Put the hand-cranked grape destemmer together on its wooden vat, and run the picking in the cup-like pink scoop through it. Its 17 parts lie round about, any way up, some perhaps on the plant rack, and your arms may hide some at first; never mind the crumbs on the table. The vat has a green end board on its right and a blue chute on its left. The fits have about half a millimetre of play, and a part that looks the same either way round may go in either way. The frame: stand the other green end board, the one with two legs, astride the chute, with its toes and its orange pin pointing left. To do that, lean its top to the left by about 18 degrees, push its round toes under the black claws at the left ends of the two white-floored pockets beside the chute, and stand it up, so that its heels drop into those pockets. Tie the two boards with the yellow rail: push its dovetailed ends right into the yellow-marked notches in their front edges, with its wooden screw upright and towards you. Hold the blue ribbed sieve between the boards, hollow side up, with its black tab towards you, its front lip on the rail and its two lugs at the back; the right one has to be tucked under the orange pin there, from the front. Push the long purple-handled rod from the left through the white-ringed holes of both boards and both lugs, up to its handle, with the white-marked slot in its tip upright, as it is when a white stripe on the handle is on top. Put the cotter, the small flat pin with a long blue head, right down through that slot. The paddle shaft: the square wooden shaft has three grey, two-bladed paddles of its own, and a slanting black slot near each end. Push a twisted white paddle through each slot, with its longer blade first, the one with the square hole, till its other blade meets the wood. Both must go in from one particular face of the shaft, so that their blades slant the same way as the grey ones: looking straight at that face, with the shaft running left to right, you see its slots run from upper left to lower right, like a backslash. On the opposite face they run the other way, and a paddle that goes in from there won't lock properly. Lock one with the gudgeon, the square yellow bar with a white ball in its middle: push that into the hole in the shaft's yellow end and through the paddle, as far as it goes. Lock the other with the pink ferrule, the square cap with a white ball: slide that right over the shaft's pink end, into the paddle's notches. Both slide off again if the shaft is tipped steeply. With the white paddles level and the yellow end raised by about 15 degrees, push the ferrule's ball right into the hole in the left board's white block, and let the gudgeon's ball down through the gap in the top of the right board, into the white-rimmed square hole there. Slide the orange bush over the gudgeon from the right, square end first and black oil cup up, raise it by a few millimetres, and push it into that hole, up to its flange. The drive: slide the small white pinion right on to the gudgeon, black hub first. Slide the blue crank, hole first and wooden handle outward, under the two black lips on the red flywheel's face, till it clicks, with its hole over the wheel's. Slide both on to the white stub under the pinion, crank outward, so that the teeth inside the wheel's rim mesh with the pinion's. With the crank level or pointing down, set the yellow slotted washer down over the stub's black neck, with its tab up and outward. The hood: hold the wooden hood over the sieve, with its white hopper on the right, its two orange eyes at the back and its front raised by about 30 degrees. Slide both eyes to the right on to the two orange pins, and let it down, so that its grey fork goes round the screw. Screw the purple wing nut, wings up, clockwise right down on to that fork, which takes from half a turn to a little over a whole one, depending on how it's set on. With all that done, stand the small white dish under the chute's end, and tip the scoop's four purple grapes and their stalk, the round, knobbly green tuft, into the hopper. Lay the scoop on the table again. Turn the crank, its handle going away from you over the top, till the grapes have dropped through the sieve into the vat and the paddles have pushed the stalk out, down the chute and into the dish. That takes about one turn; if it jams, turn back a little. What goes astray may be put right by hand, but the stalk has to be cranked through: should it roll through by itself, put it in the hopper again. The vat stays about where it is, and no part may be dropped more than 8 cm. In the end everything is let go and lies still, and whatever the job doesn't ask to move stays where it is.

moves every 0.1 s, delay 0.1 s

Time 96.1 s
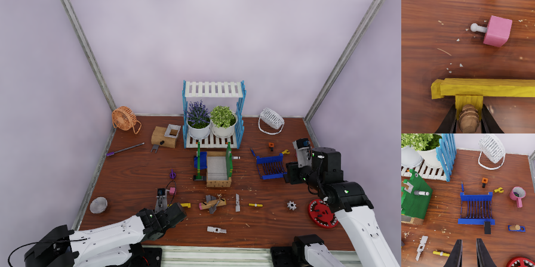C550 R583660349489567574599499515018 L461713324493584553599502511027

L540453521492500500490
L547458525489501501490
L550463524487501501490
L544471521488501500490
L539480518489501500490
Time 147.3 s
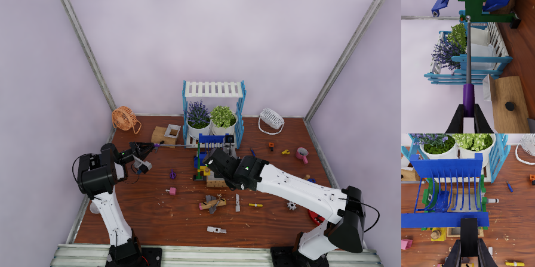C550 R524665354498570572600500503020 L446688389587499550502600499013

R501513500
R502512501
R504511501
R505508501
R504506500
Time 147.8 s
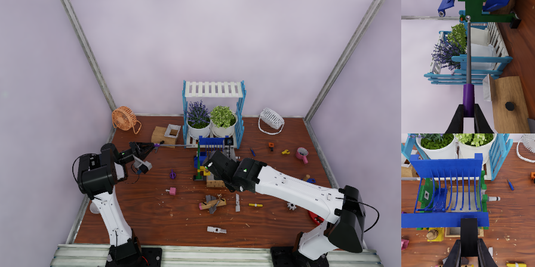C550 R524669354498570571600499503020 L446688389587499550502600499013

R504506500
R503507499
R502507498
R503505499499500501490
R504505500
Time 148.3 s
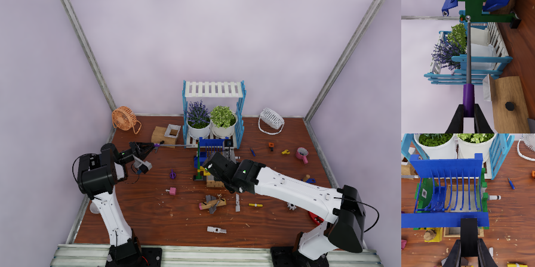C550 R524670354499570571600499503020 L446688389587499550502600499013

R504504500497500501490
R503504499496500501490
R503504499495500501490
R501504498495499501490
R501504498495499501490
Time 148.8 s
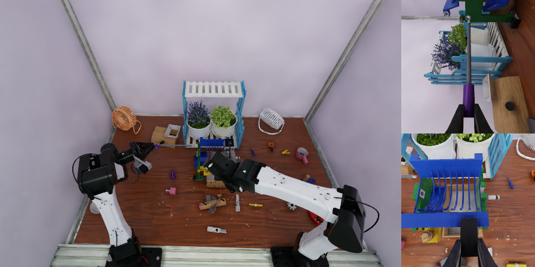C550 R525671354499571571600499502020 L446688389587499550502600499013

R500505498496499501490
R500505498496499501490
R500504498497499501490
R500503499
hold
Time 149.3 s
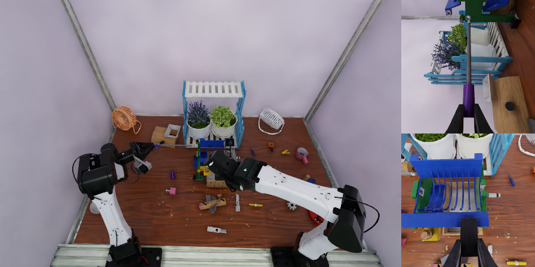C550 R525671354498573568600500503020 L446688389587499550502600499013

hold
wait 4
R500499500499500500490
R500499500498500500490
R500498500497500499490
R500497500497500499490
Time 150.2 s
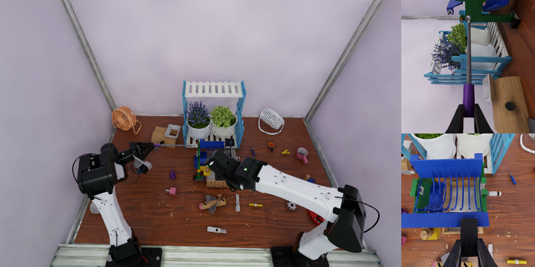C550 R525672354498575567600501503020 L446688389587499550502600499013

R500496501497500499490
R500498500496500500490
R500498500496500500490
R500498500496500499490
R500498500496500499490
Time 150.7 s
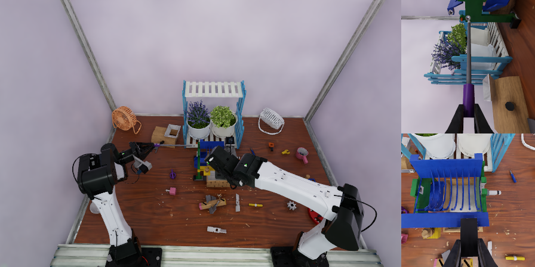C550 R525671354498577563600501503020 L446688389587499550502600499013

R500498500496500499490
R500498500496500499490
R500498499496500499490
R500498499496500499490
R500498499496500499490
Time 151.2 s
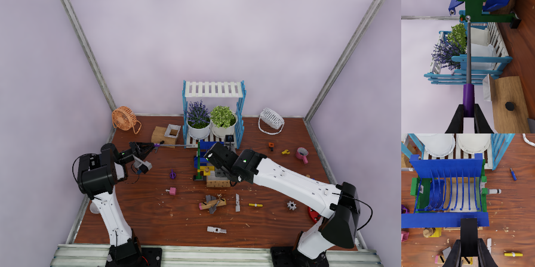C550 R525670354498580560600500503020 L446688389587499550502600499013

R500498500496500499490
R500498500496500500490
R501498499496500500490
R501498499496500499490
R500498499496499499490
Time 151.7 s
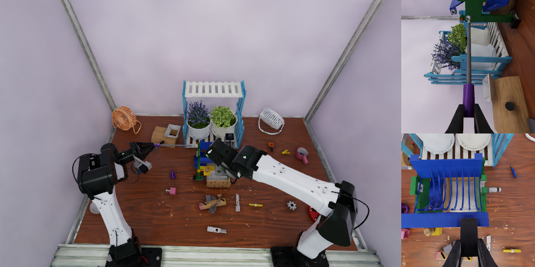C550 R525669354498583556600501502020 L446688389587499550502600499013

R500498500496499499490
R501499499496499499490
R500498499496499499490
R500498499496499499490
R500499499495500499490
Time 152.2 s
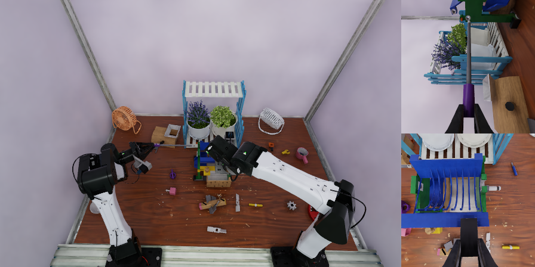C550 R525669354498585553600501503020 L446688389587499550502600499013

R500499499495500499490
R500499499495499498490
R501499498496499498490
R501499498496499499490
R501499498495499499490
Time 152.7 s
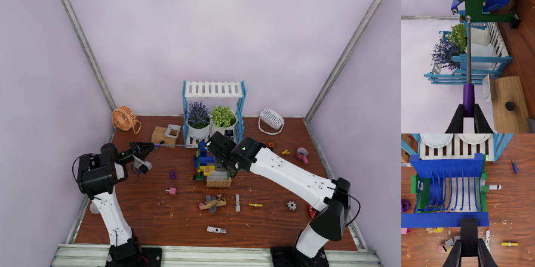C550 R525668354498587549600501502020 L446688389587499550502600499013

R500499499495499499490
R500499499495499499490
R501500498495499498490
R501499498495499498490
R501499498496499498490
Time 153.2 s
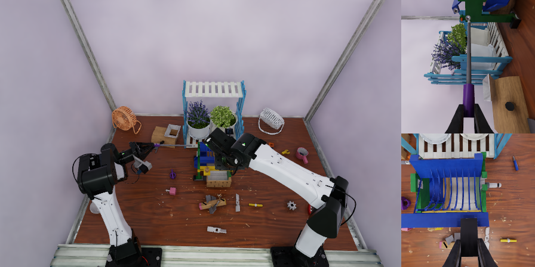C550 R525667355498589545600501502020 L446688389587499550502600499013

R501499498496499499490
R501500498495499499490
R501500499495499499490
R500501500495499499490
R501502499495499498490
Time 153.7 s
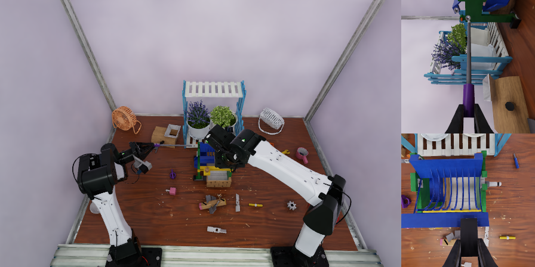C550 R525666355498591541600501502020 L446688389587499550502600499013

R500502500494499498490
R501503500494499499490
R501504501495499499490
R501507500495499499490
R500508501496499499490
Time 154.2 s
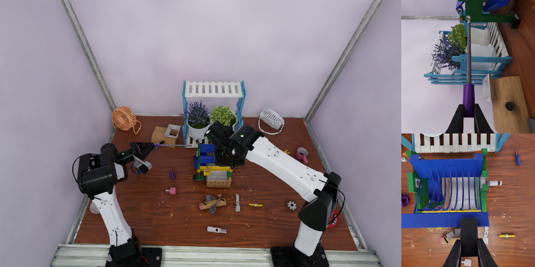C550 R525667356498593537600501502020 L446688389587499550502600499013

R500508501497499499490
R500506501497499499490
R500506501
R500506500
R500504500
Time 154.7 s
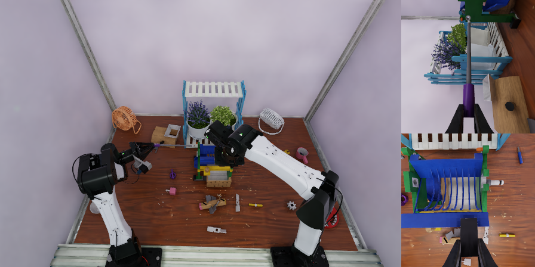C550 R525668357498594535600501502020 L446688389587499550502600499013

R500503500
R500503500
R500503500
R500503500
R500502499
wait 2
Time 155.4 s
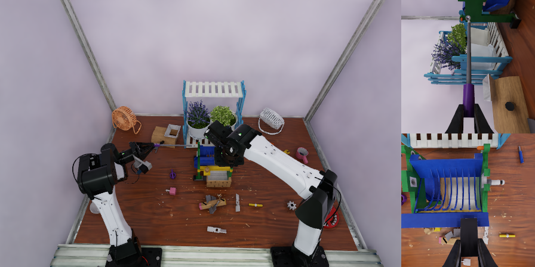C550 R525670357499594534600500503020 L446688389587499550502600499013

hold
R500501499
R499502498501499499490
R498504499502499500490
R499506500504500500490
R500506502505500500490
R500502502507501501490
R500498502509501501490
R500495502510501502490
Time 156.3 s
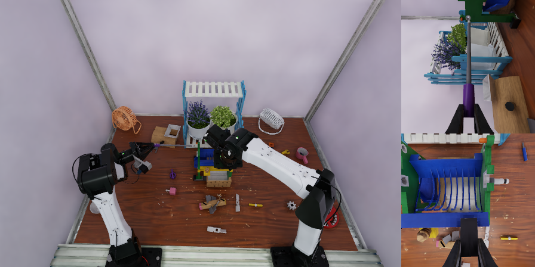C550 R525675357500594533600499503020 L446688389587499550502600499013

R500493502511501502490
R500492503512501502490
R500492503512501502490
R500493503512501502490
R500493503512502503490
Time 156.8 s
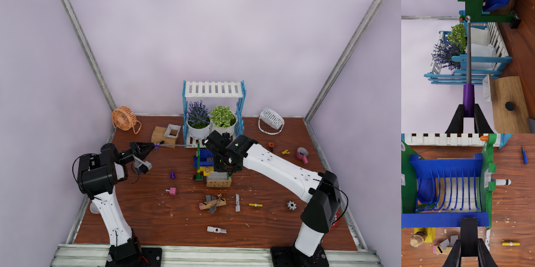C550 R525677356500592538600498504020 L446688389587499550502600499013

R500493503512502503490
R500492503512502503490
R500492503512502503490
R500492503512502503490
R500493504512502503490
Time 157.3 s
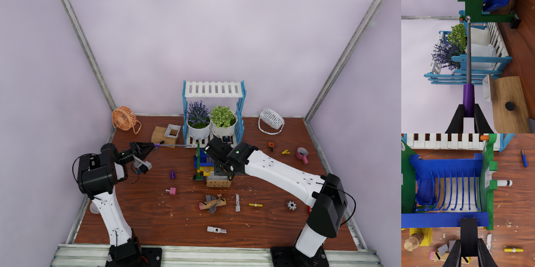C550 R525680356500589545600498505020 L446688389587499550502600499013

R500493504512502502490
R500493504512502502490
R500494503512502502490
R500494503512502503490
R500494503512502503490
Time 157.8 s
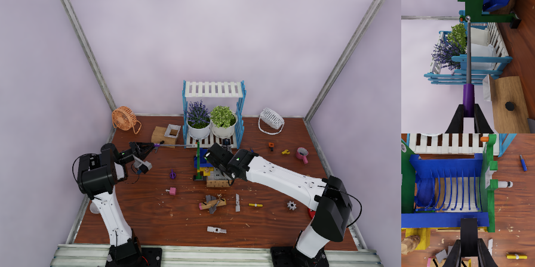C550 R525682356499585552600498505020 L446688389587499550502600499013

R499495503512502503490
R499495503512502503490
R499495503512502503490
R499495502511502503490
R500496502511502502490
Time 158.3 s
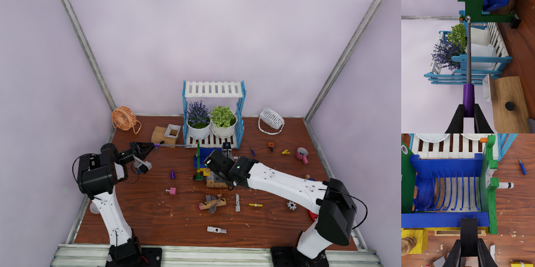C550 R525684355499581559600498504020 L446688389587499550502600499013

R500497501511502502490
R500498501511502502490
R500499500510501501490
R500500500509501501490
R500500499507501501490
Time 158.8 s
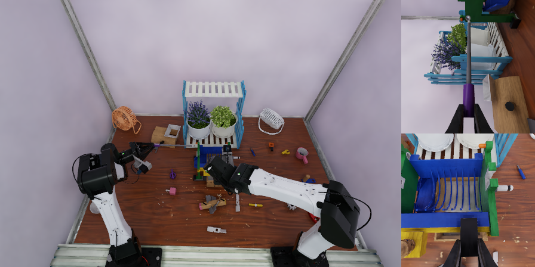C550 R525685356499575566600499503020 L446688389587499550502600499013

R500500499506501501490
R500500499505501501490
R500500499504500501490
R501500499503500501490
hold
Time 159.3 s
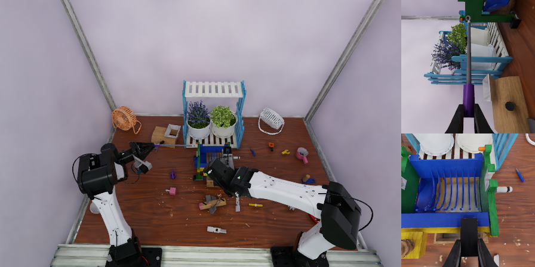C550 R525685356499572570600499503020 L446688389587499550502600499013

hold
hold
hold
hold
hold
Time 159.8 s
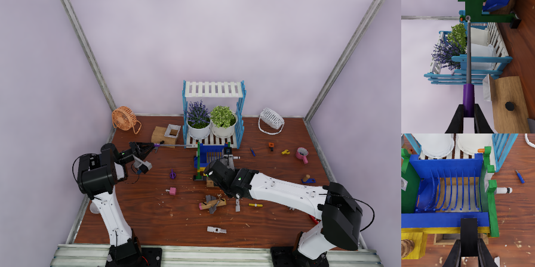C550 R525685356498570571600500503020 L446688389587499550502600499013

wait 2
L501500500
R500499498 L503500499
R500499498 L505499498
R500499498 L507499497500499499490
L506499497
L506497498
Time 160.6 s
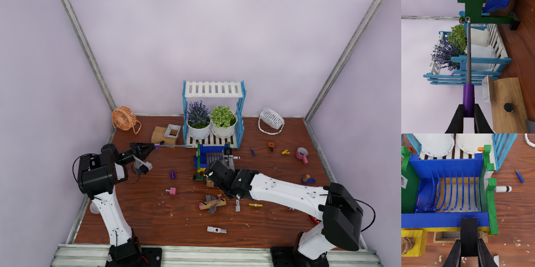C550 R525685355498570571600499503020 L447688388587499550502600498013

L504497499501498500490
L502498499
L502497500
L501495501
L501495501
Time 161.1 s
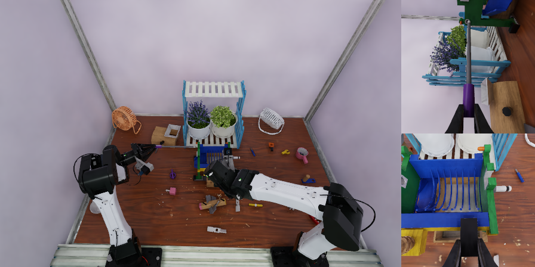C550 R525685355498571571600499503020 L448689388586499550503600497013

L501495500
L501495500
L500495500
L500494500
L500495500
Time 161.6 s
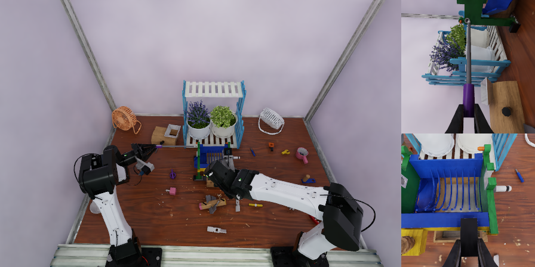C550 R525685355498571571600499503020 L448689388586499551503600497013

L500497500
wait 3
R500499502 L501500500
R501499503500501500490
R501499503 L503500500
R501499503 L504500500
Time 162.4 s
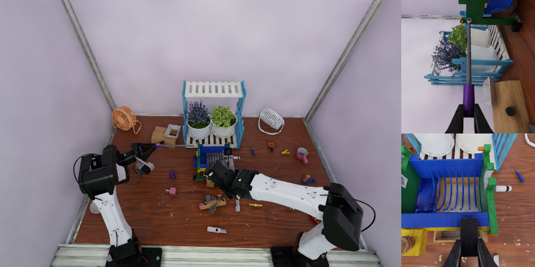C550 R525685355498571571600499503020 L448687388586499551502600499013

R501499503 L505500500
R501499503 L505500501
R500499503 L504499501
R500499502 L504499501
R500499502 L503500500
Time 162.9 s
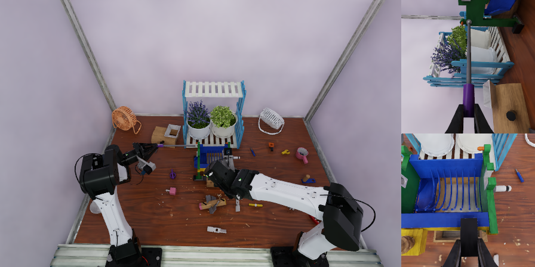C550 R525685355498571571600499503020 L450688388586499551503600498013

R499499503 L502500500
R499499503
R499499503
hold
hold
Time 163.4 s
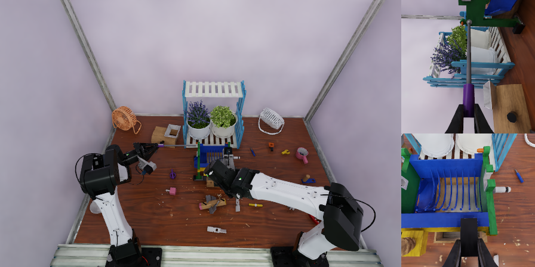C550 R525685355498571571600500503020 L451687388586499551503600499013

hold
hold
hold
hold
hold
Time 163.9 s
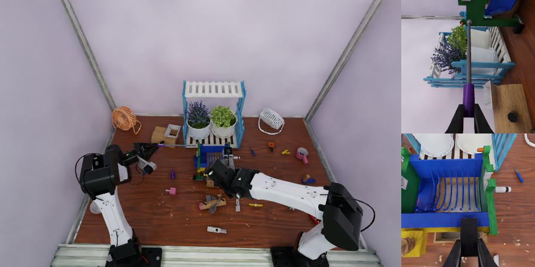C550 R525685355499571570600499503020 L451687388586499551502600499013

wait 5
L502500499
L503500499
L506500499
L508500499
L508500500
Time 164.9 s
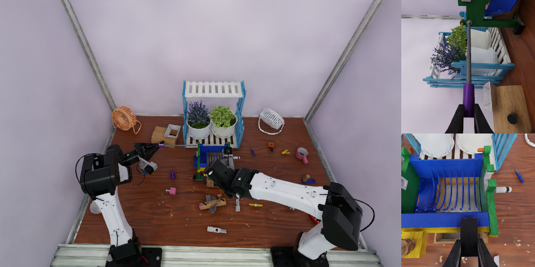C550 R525685355498571571600500503020 L452687388586499552502600499013

L508500500
L508499500
L509500499
L509500499
L509500500
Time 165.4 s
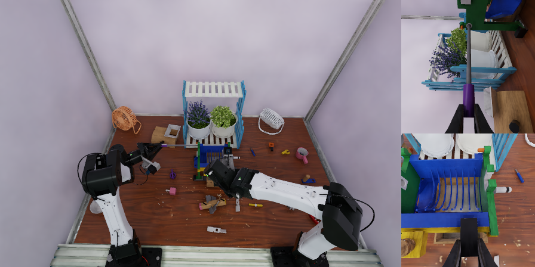C550 R525685355498571571600500503020 L455687388586499552502600498013

L509500500
L510500500
L509500499
L509500499
L509500499
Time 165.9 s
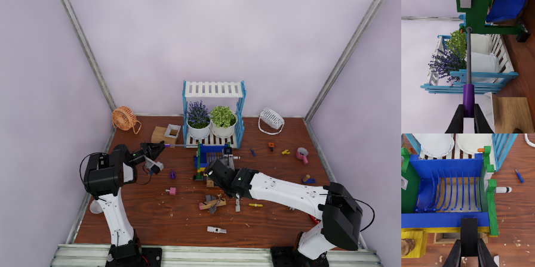C550 R525685355498571571600500503020 L459687388586499552502600498013

L509500500
L509500500
L509500500500500500490
L509500500
L510500500
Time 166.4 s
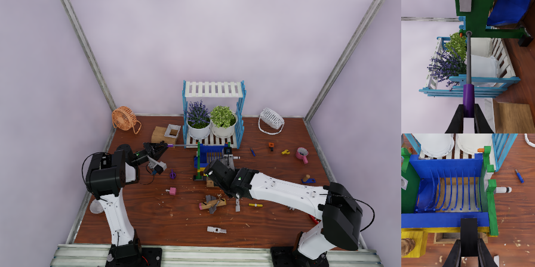C550 R525685355498571571600500503020 L462687388586499551502600498013

L510500500
L509500500
L509500500
L509500500
L509500500
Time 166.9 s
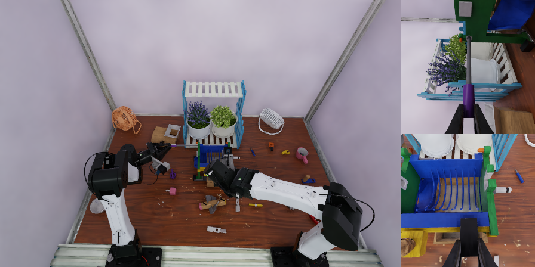C550 R525685355499571571600499503020 L466687388586499551502600498013

L509500500
L509500500
L509500500
L509500500
L510500500
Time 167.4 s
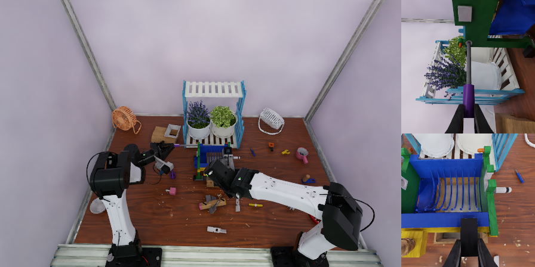C550 R525685355499571571600499503020 L469687388586499551502600498013

L509500500
L509500500
L509500500
L509500500500499499490
L510500500
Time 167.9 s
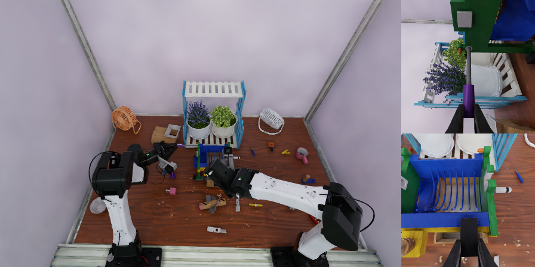C550 R525685355499571571600499503020 L473687388586499551502600498013

L509500500
L509500500
L509500500
L509500500
L508500500
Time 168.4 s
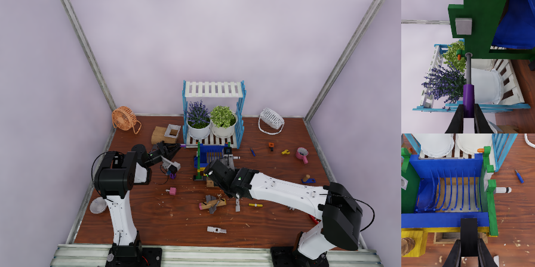C550 R525685356499571571600499503020 L477687388585499552502600498013

L506500500
L505500500
L503500500
L502500500
hold
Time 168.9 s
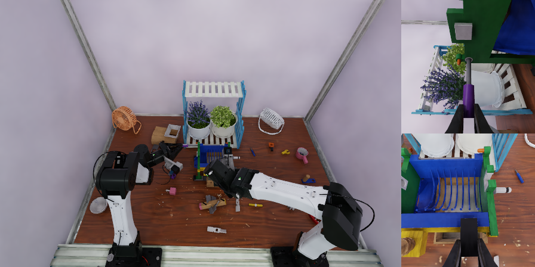C550 R525685356499571571600499503020 L479687388585499552502600498013

hold
hold
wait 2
L501500501501501499490
hold
hold
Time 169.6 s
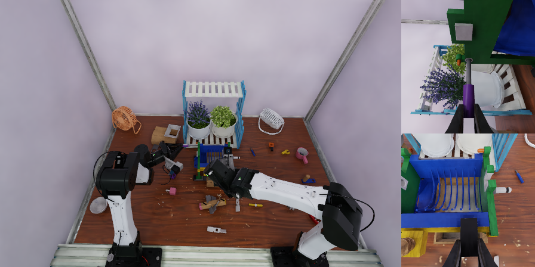C550 R525685356499571571600499503020 L479687388585499552502600498013

L502500501
L503500501
L503500501501502499490
L505499501
L506499502
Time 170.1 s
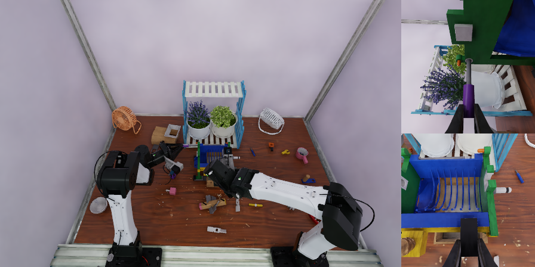C550 R525685356499571571600499503020 L480687388585498552503600498013

L508499502
L508499502
L508499502
L508499502
L509499502
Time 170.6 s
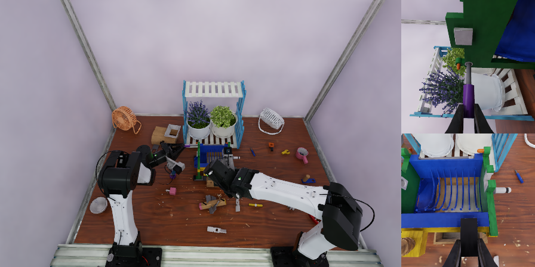C550 R525685356499571571600499503020 L481687388585498552504600498013

L510499502
L512499501
L514499501
L500500500500500500490
L500500500
hold
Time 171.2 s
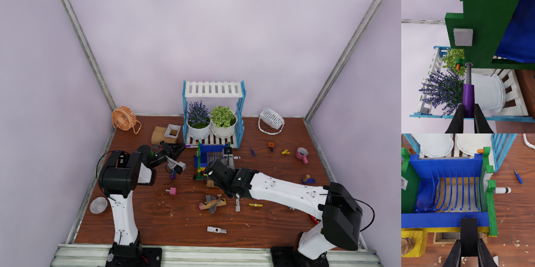C550 R525685356499570571600499502020 L482687388585498553504600498013

hold
R499501499
hold
R499501498 L502500500
R498501497
R498501497 L502500500
R499501498 L503500500
R499501498 L503500500
R499501498 L503500500
R499501498 L503500500
R499501498 L503500500
R499501498 L503500500
R499501498 L503500500
R499501498 L502500500
R499501498 L502500500
R499501498 L502500500
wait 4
L500500500
L498500501
L498500501
L498500501
L498500502
L497500502
L498500502
L497500502500500501490
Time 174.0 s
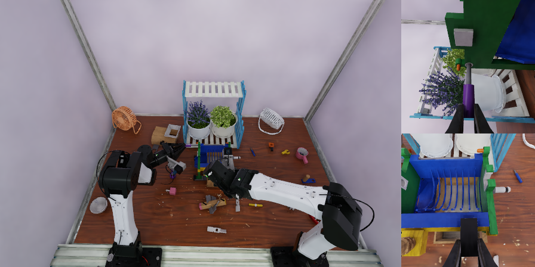C550 R525685355500570571600499502020 L482687388585498552503600498013

L497500501
L497500501
L497500501
L497500501
L497500501
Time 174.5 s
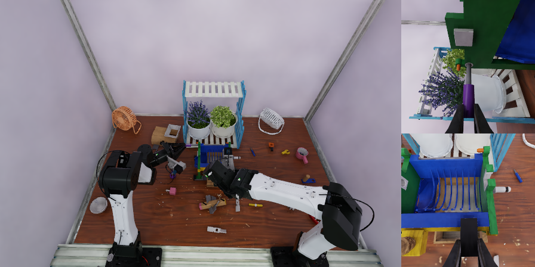C550 R525685355500570571600499501020 L483687388586498552503600498013

L498500501
L501500500
L503500499499501501490
L502500499
L502500499
L502500499
L502500499
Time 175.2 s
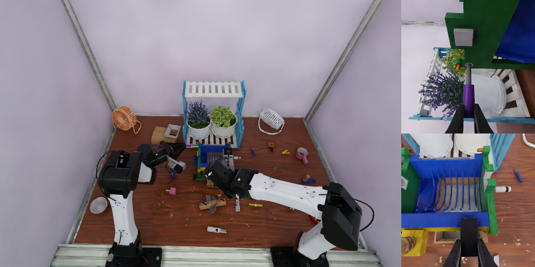C550 R525685355500570571600500501020 L483687389586499551503600498013

L502500499
L502500499
L502500499
L502500499
L502500499
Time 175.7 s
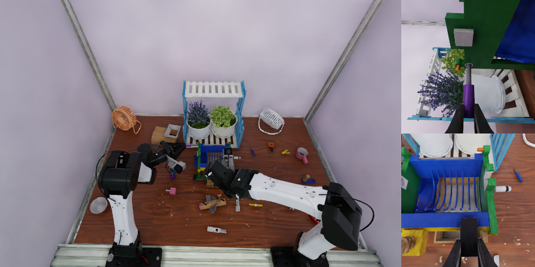C550 R525685355499570571600500501020 L483687389586499551502600497013

hold
hold
hold
hold
hold
hold
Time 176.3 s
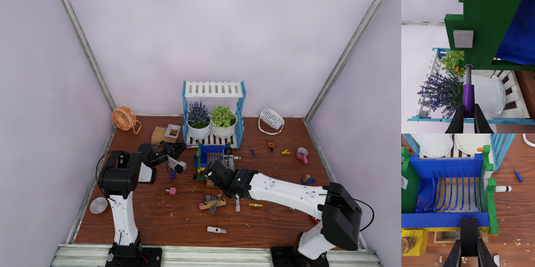C550 R525685355499570571600500501020 L483687389586500551502600497013

hold
R500499500500499500514
R500499500500499500509
R501499500500499500507
R505499501
R505499501
R505499501
